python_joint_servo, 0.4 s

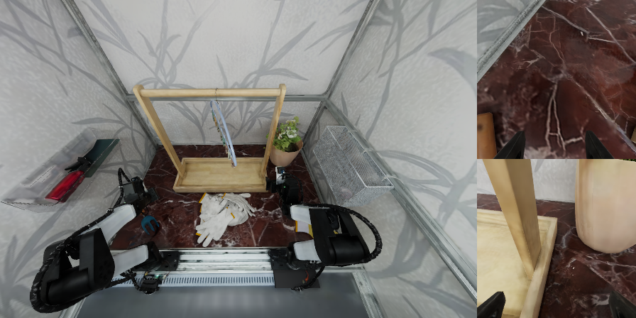R joints 3 85 20 42 -6 -4, 378 -272 109, 91 13 -38, 16 -99 3, 92. L joints 20 73 28 -5 -5 -11, 293 421 72, 58 29 -76, 51 -86 6, 51. Camera -48 -58 798, 63 -1 -77, -1 -100 0
right.servo_j([0.052, 1.481, 0.345, 0.738, -0.098, -0.070])
right.gripper.move(0.092)
left.servo_j([0.342, 1.266, 0.483, -0.081, -0.084, -0.196])
left.gripper.move(0.051)

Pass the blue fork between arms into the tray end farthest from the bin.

left.servo_j([0.522, 1.313, 0.654, -0.501, -0.044, -0.188])
left.gripper.move(0.050)
